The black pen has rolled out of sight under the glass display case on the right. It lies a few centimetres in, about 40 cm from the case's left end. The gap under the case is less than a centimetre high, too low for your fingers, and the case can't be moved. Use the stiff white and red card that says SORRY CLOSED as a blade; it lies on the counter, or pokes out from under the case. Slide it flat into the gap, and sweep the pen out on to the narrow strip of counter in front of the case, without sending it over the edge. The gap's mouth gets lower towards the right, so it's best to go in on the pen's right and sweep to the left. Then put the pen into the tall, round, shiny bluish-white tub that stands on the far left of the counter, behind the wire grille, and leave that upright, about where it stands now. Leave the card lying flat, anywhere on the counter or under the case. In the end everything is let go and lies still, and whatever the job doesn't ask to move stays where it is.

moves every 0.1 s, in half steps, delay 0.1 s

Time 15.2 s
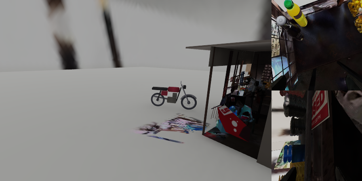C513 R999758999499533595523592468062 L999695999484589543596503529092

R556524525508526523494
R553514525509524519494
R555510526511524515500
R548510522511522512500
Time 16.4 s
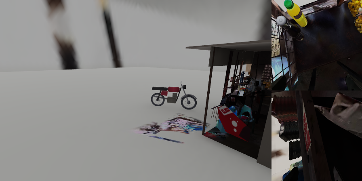C513 R999769999515527595495596474056 L999695999484589543596503529092

R522494511506508499500
R520490509505506496500
R519488511505504496500
R518488510505504496500
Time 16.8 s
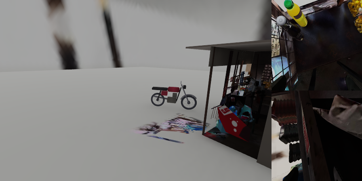C513 R999770999516527595492596474056 L999695999484589543596503529092

R518488510505504496500
R514492505502504497500
R510496502
R507498500
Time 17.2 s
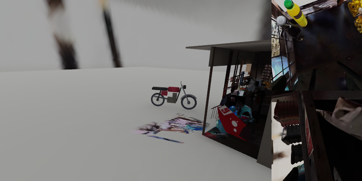C513 R999768999518525595494597476056 L999695999484589543596503529092

R504500501
hold
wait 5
R501502508504502498500
R502502518508504499500
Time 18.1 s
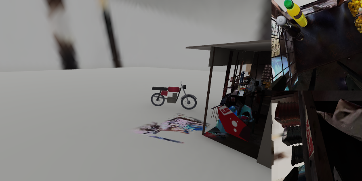C513 R999768999519524595494597477056 L999695999484589543596503529092

R502506538515510496491
R501506554522514496491
R497508567524516497490
R492510563522516501494
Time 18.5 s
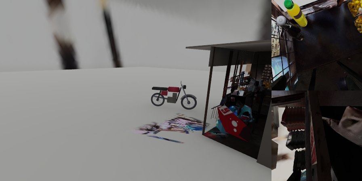C513 R999768999525515596497599485048 L999695999484589543596503529092

R495504545516514501500
R500498534513512502493
R503494531512510501493
R498496530510506500500
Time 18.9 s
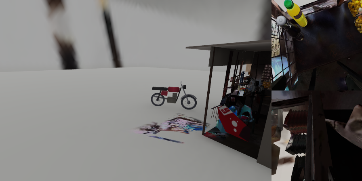C513 R999771999531506595498600494039 L999695999484589543596503529092

R491498523507504500500
R488498521504500501493
R488496521503500502493
R488496524
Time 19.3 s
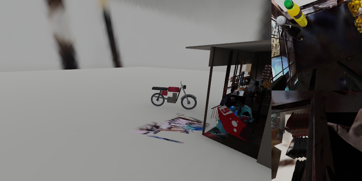C513 R999770999535502594499600498031 L999695999484589543596503529092

R487500522
R486506520
R486506520
R484506516
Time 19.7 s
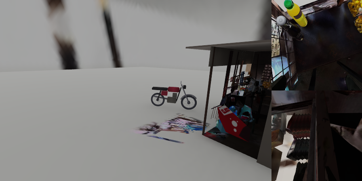C513 R999769999536501593499600499029 L999695999484589543596503529092

R482504512
R481504509
R481504509
R481504509499496502471
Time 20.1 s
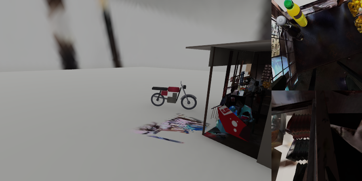C513 R999770999536501593499600499029 L999695999484589543596503529092

R484504509499496502471
R489502505500498500491
R494504501
R496504499
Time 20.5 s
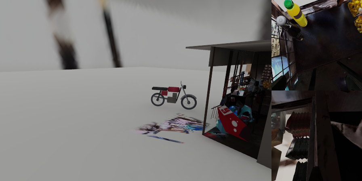C513 R999769999535501594499600499002 L999695999484589543596503529092

R496504499
R496504499
R496504499
R496504499
R496504499
R497504500
R497504500
R497504500
R498504499
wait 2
R492502494497492500499
R482502490497486500499
R467500481498476499499
R453498472497464500499
R448494466497458500499
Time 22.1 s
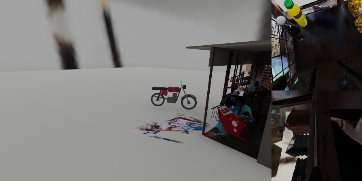C513 R999770999532501595499600500002 L999695999484589543596503529092

R441492466496454499499
R439492462496452499499
R436490462496450499499
R434490461497448500499
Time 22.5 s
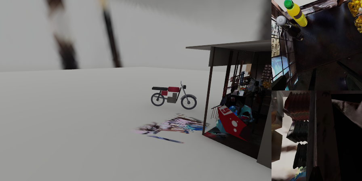C513 R999770999513501599499600500002 L999695999484589543596503529092

R433490460497446500499
R433490460497446500499
R435490460497446500499
R449490469497458500499
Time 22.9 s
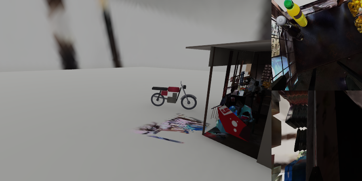C513 R999770999493501600499600499002 L999695999484589543596503529092

R450490470497458500499
R453490469497458500499
R459488471497460500499
R461488472499460502499
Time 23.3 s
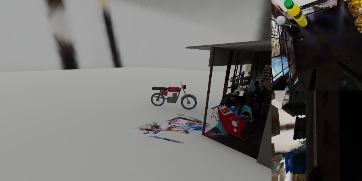C513 R999770999479501598499600499002 L999695999484589543596503529092

R462488474499460502499
R466490476499464502499
R473488479499464502499
R479490481499464502499
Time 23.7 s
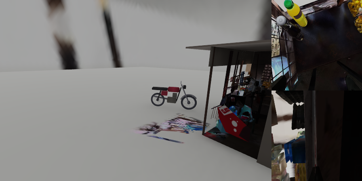C513 R999770999465501594499600498002 L999695999484589543596503529092

R483490483500464500499
R484492481500466500499
R485492482502468501499
R487494481502468501499
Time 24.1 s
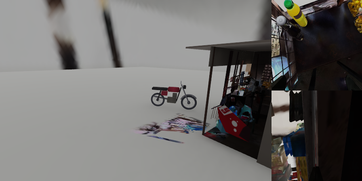C513 R999769999453501588499600498002 L999695999484589543596503529092

R491494484502472501499
R491494481500474500499
R496492485500482500499
R496492485500486500499
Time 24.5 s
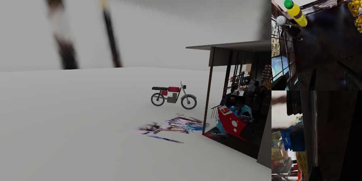C513 R999769999445501583499600498002 L999695999484589543596503529092

R496492485500488500499
R497492483500488500499
R499492484500488500499
R493492485500488500499
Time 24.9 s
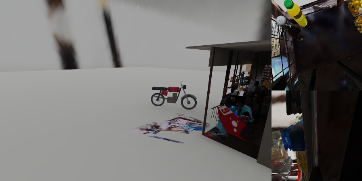C513 R999769999444501583499600498002 L999695999484589543596503529092

R492492487502490501499
R492492487502490501499
R494494488499492502499
R503496500
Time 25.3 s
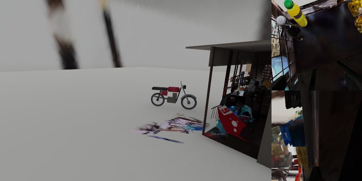C513 R999769999437501578499600498002 L999695999484589543596503529092

R515496510500512500499
R518494513500514500499
R518494513500514500499
R516494511500512500499
R511494508500510500499
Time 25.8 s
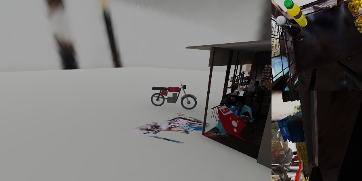C513 R999769999435501576499600498002 L999695999484589543596503529092

R508494503500506500499
R498494496500500500499
R491492489500496500499
R488492486
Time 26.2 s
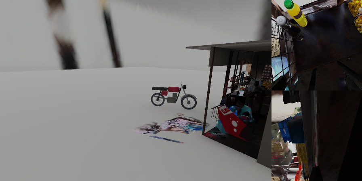C513 R999769999436501577499600498002 L999695999484589543596503529092

R485492487500492500499
R490492490500492500499
R490492493500492500499
R493492495500496500499
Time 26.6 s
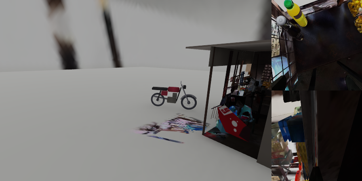C513 R999769999437501578499600498002 L999695999484589543596503529092

R498494499500498500499
R507494505500504500499
R515494510500510500499
R516496511500512500499
R520496514500514500499
R516496511500512500499
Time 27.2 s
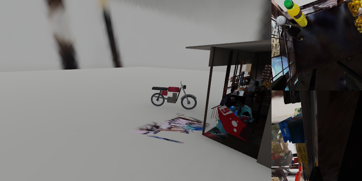C513 R999769999439501579499600498002 L999695999484589543596503529092

R513496509500508500499
R510496507500506500499
R508496506
R507496505500504500535
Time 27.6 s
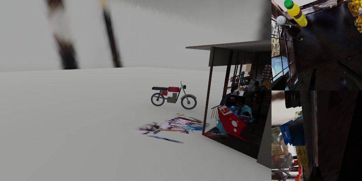C513 R999769999441501580499600498002 L999695999484589543596503529092

R505496503500502500535
R503496502500502500521
R502496501
R500496500
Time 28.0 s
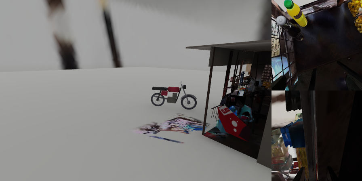C513 R999769999443501582498600497036 L999696999484589543596503529092

R498494499
R505496489
R513496478
R527496458
R536494445
R533482443492496494500
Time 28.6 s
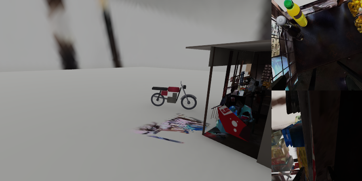C513 R999771999445502584496600495036 L999696999484589543596503529092

R527470448482496490500
R512442462487496474500
R507426476496494453500
R491438489494494449500
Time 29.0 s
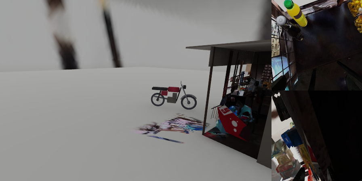C513 R999771999445515582481594470036 L999696999484589543596503529092

R483454500488496450500
R476460510479498456500
R466464513471500465500
R458466515466500471500
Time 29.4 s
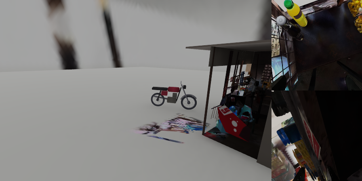C513 R999762999449538577495588453036 L999696999484589543596503529092

R459470513464504475500
R462474515462506478500
R463474521461508480500
R464476526461508480496
